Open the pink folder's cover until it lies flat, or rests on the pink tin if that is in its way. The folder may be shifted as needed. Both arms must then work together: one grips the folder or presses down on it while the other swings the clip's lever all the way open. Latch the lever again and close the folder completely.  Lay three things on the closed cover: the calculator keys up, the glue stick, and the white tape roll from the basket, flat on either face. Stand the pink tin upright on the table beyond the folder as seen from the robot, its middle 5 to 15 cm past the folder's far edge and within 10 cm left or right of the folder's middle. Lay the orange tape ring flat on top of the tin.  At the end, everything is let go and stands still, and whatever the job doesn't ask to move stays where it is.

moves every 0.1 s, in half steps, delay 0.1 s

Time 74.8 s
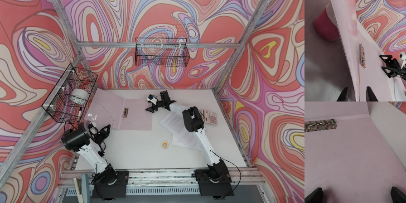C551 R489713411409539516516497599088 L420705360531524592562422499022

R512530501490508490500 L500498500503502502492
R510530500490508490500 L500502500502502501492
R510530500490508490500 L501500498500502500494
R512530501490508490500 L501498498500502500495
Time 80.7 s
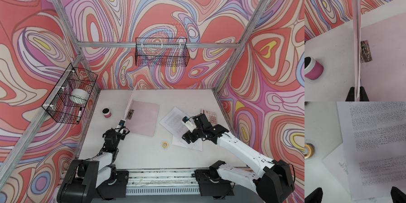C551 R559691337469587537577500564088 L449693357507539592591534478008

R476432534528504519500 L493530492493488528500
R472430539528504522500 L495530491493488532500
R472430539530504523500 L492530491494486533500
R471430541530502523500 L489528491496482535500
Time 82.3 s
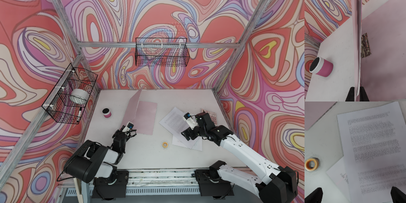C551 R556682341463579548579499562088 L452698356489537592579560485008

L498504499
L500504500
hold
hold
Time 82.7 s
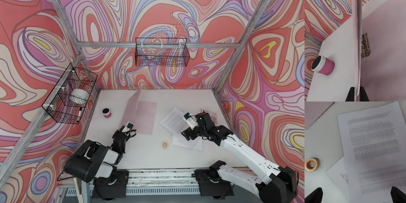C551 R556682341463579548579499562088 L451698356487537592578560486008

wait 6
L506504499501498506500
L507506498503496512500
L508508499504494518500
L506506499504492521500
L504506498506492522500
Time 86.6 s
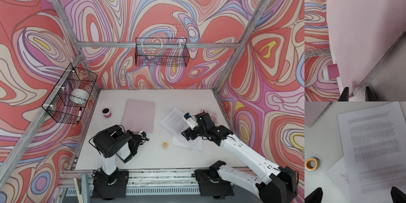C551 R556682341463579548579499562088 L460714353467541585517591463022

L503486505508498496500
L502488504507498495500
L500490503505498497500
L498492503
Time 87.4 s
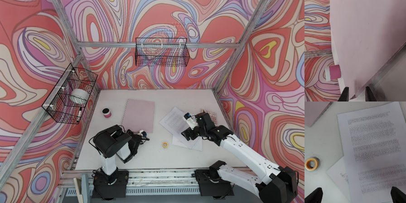C551 R556682341463579548579499562088 L461712354468539586518592465022

hold
hold
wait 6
L499502492
L500500484496500499500
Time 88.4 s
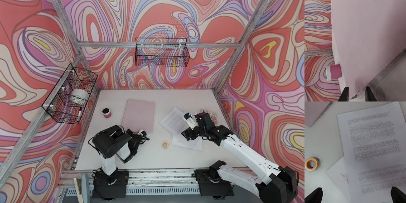C551 R556682341463579548579499562088 L460712354468539586519592466022

L499498479494500498500
L501496476494502498500
L500502474490500500500
L497506472489500501500
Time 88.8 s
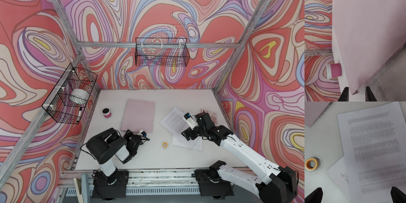C551 R556682341463579548579499562088 L461710352469540586522591466022

L496494476491496495500
L495480481494492488500
L494470485496488482500
L496464489498486480500
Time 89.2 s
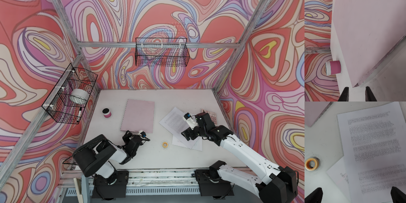C551 R556682341463579548579499562088 L460706349470543585528590465022

L498464493497484478500
L498464493497484478500
L486472502497482475540
L477478510497482472540
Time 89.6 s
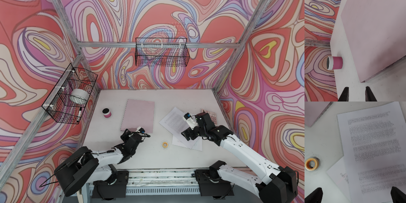C551 R556682341463579548579499562088 L460698349469545584543585471032

L460490525497480468540
L453496537500480462531
L453498547503482457521
L460494558508486451506
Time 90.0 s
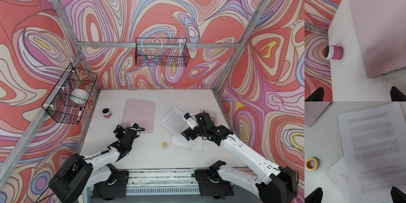C551 R556682341463579548579499562088 L449697351463550578559578478089

L467488565514488447500
L469486572516488447500
L471480576519490446500
L468478577521490448500
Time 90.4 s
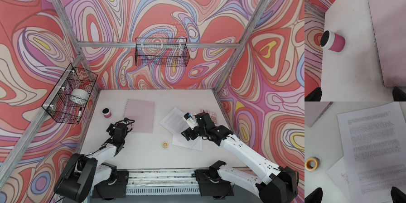C551 R556682341463579548579499562088 L437700357463557573577563490092

L467476578524488447500
L465476580522488449500
L463476580522488449500
L458474579524488450500
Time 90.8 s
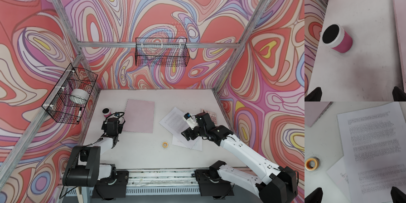C551 R556682341463579548579499562088 L427700365467562571590543504092

L477474561521494463500
L483476558519496466500
L484478553517496468500
L474478556516494470500
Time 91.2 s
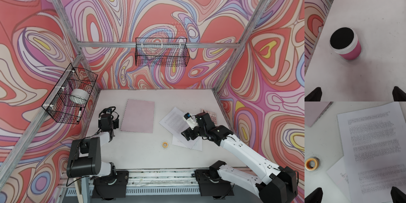C551 R556682341463579548579499562088 L420700371472564572596525516092

L483480545514496478500
L489482540512500481500
L492484537511500483500
L486484537511500483500
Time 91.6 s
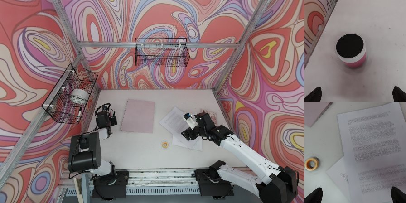C551 R556682341463579548579499562088 L415699375474564572597514522092

L487484536510500485500
L490486533508500486500
L491488531507502488500
L491488531507502488500
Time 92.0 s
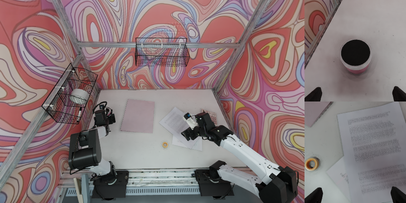C551 R556682341463579548579499562088 L412699377476564573596506526092

L491490528506502489500
L496490525506504492500
L501490521505504497500
L502490520504506498500
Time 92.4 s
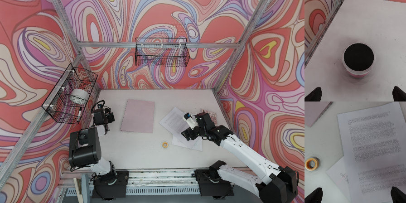C551 R556682341463579548579499562088 L411699379477564573596502529092

L502488520504506498500
L502488520506506499500
L502488520506506499500
L500490516504506501500
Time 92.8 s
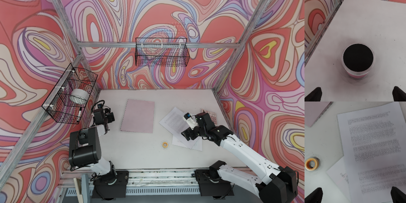C551 R556682341463579548579499562088 L411699379478564573596501528092

L500490513
L498492509
L499494504
L498496503
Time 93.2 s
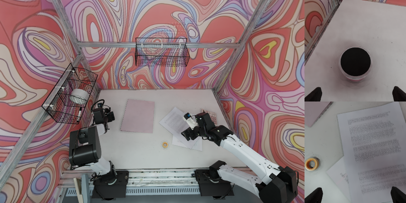C551 R556682341463579548579499562088 L411698381480564574596500527092

L499496502
hold
hold
hold
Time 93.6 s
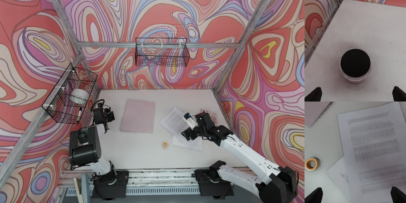C551 R556682341463579548579499562088 L411698381480563575597500526092

hold
L492524517
L488544531
L486550534
L487538536
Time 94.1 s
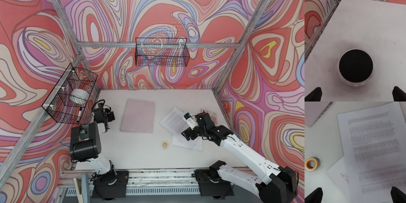C551 R556682341463579548579499562088 L410703383480564574597501526092

L488514539507498501500
L489504540509498502500
L492502527506498499500
L494508518
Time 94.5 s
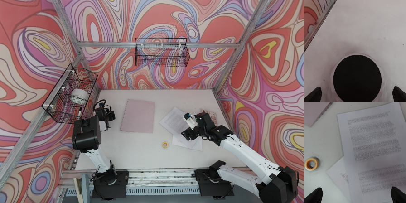C551 R556682341463579548579499562088 L408707389479564574597501526092

L495508516
L495512516
L496514515
L496512515
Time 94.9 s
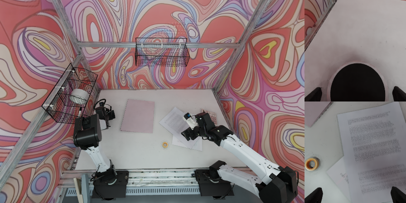C551 R556682341463579548579499562088 L408709392479563575597501526092

L496512515
L496508512
L498506506
L499504502
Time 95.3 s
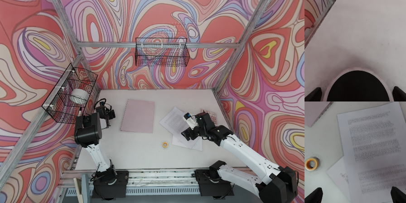C551 R556682341463579548579499562088 L407710394479563575597501526092

L500504500501498498495
L500504500500498500495
L500504500498498499492
L500506497498498499492
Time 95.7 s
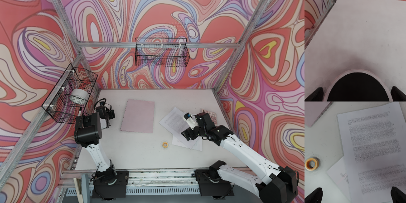C551 R556682341463579548579499562088 L407710394479562575597501526086

L500504497498498499492
L501504498498500499492
L500504497498500499492
L500504497498500499492
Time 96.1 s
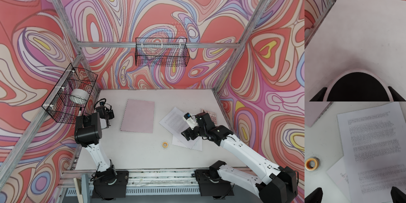C551 R556682341463579548579499562088 L407710394479563575596501526074

L501502498498500499492
L501502498500500500492
L501502498500500500492
L501502498500500500492
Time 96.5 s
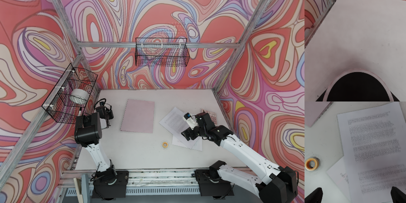C551 R556682341463579548579499562088 L407710394479563575596500526062

L501502498500500500492
L501502498500500500492
L501502498500500500495
L501502498500500500495
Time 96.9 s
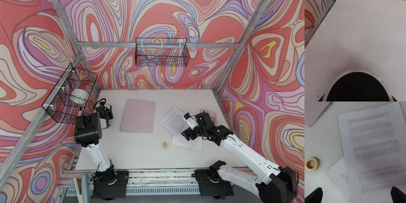C551 R556682341463579548579499562088 L407710394479563575596500526059

L501502498500500500506
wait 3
L503460500
L506418502
L528416522500506500500
L545416550504510501500
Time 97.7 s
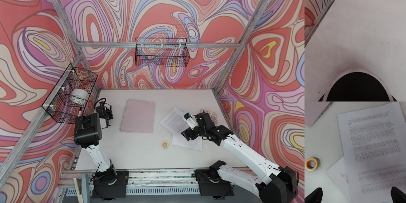C551 R556682341463579548579499562088 L407708393479565574596500527059

L559438564504512501500
L569466561500514500500
L566484559497514500500
L563494562497512500500
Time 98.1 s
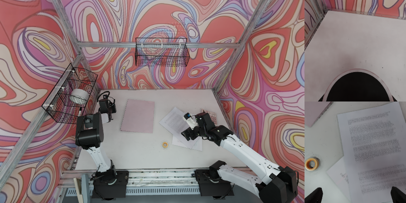C551 R556682341463579548579499562088 L417699403485562577598500519059

L547494547499508502500
L549486551502510501500
L552480556503510500500
L561478568503512500500
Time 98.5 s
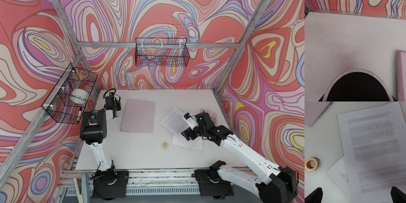C551 R556682341463579548579499562088 L425701411489564576599500514059

L552478554503510500500
L555482550502510501500
L555484553502510501500
L563482565502512501500
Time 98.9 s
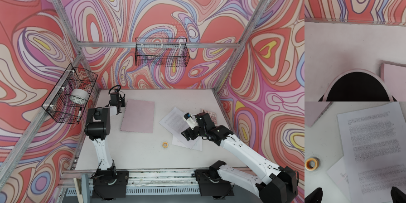C551 R556682341463579548579499562088 L434701419494563577600500508059

L553482552502512501500
L555480550502512501500
L555482553502512501500
L565482563502514501500
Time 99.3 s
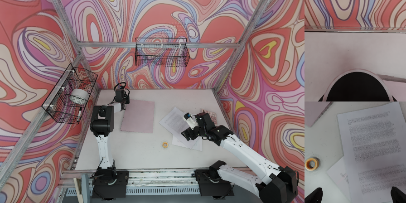C551 R556682341463579548579499562088 L442701428498563578600500502059

L559484548500512500500
L560484547500514500500
L560484550500514500500
L567480563502516501500
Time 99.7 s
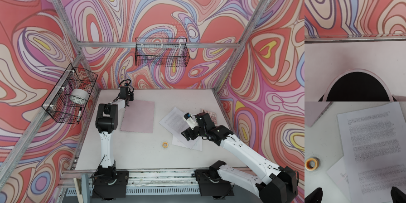C551 R556682341463579548579499562088 L450701437502562578600500497059

L560482547502514501500
L565486543499516502500
L567488545499518502500
L568488556500518503500
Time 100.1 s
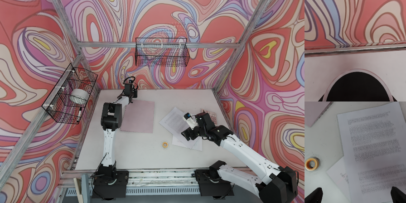C551 R556682341463579548579499562088 L459701446506562578600500492059

L552490534499516502500
L541506522498512503500
L530516516496510502500
L524516524500510503500
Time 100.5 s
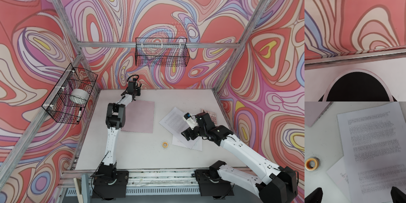C551 R556682341463579548579499562088 L465703452510562578599500488059

L522516517502508501500
L520510510502508501500
L518498509504508501500
L519488512507508501500
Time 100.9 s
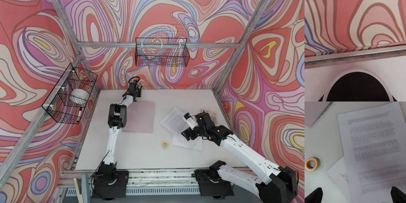C551 R556682341463579548579499562088 L466710454510564576599500487059

L519488512506508499500
L517494511504508501500
L517500508504508501500
L516504505503506500500
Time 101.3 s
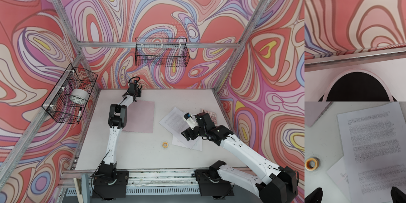C551 R556682341463579548579499562088 L466710455510563577599500487059

L516504502502506501500
L514504501502506501500
L516506500500506500500
L516506500500506500500
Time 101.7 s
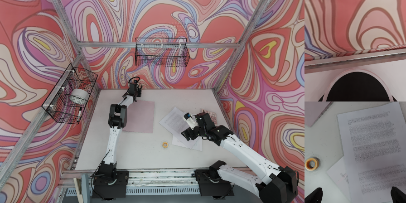C551 R556682341463579548579499562088 L466710456511562578599500487059

L516506500499506502532
L516506500499506502532
L514502498499506502518
L512490501
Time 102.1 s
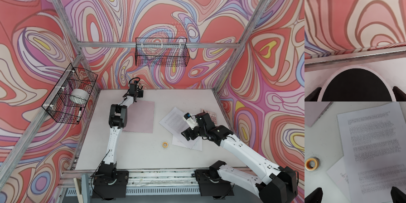C551 R556682341463579548579499562088 L467713455511563577599500486090

L508482503
L500484503
L497492500
L497498498
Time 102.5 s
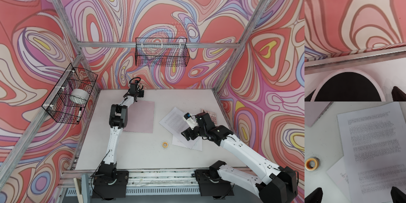C551 R556682341463579548579499562088 L468711456513562578599500484090

L498496499
L497496500
L497494500
L499492502
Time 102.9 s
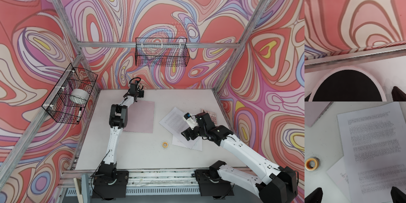C551 R556682341463579548579499562088 L468712455513563577599500484090

L499492502
L499492502
L499492502
L499492502
L499494502
L499494502
L499494502
L496468489
L494442475
L491418460503498500494
L489396456506496499494
L476384443510482500488
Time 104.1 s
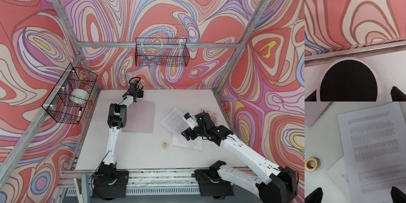C551 R556682341463579548579499562088 L468707451512564576599500483086

L463390428510468503488
L452400412510456503488
L450400408512450504488
L444398406515444504488
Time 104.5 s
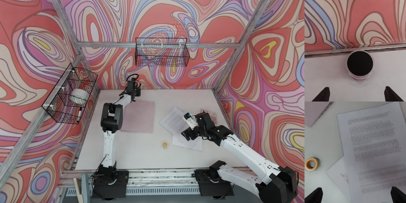C551 R556682341463579548579499562088 L463690439502562578600503495069

L438398403515442504492
L433402401513440503500
L429412396510438503500
L427424389506438505500
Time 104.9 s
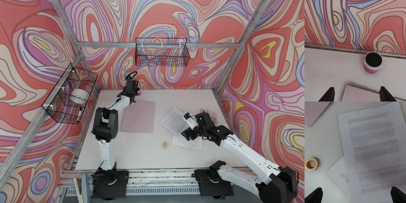C551 R556682341463579548579499562088 L456671425481555581598504520059

L429434383502438507500
L427438379499438507500
L427440376499436507500
L426442374498436509500
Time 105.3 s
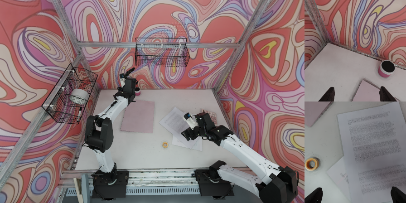C551 R556682341463579548579499562088 L447654409460550577589502545059

L426436374498436509500
L424428377500438510500
L420422379501438511500
L414438392501442511500
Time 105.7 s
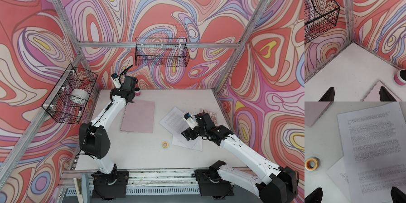C551 R556682341463579548579499562088 L438642393440547565573500568059

L412456405497446513500
L415474421495452513500
L405482436493454512500
L400484447493456512500
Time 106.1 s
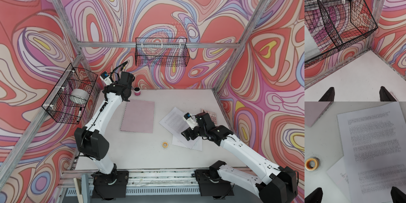C551 R556682341463579548579499562088 L428632382427544552556497583059

L402492456492458514500
L429506470489468514500
L442514480486474512500
L448514485486478512500
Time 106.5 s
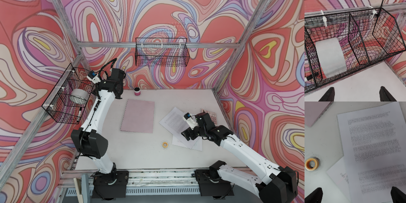C551 R556682341463579548579499562088 L415627376418542540541494591059

L446510485489476511500
L450510483489478511500
L458510485487482510500
L464512487487484510500
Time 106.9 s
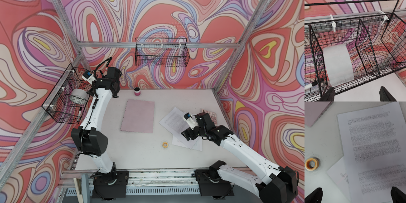C551 R556682341463579548579499562088 L409626375415542533534494594059

L469512488487484510500
L470514489487486510500
L470516489485486509500
L469516488485486509500
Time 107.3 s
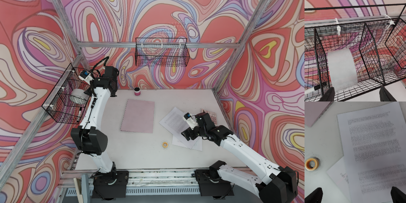C551 R556682341463579548579499562088 L406625374414541530530493595059

L475516490485488509500
L481518492485490509500
L485518493485490509500
L487518495485492509500
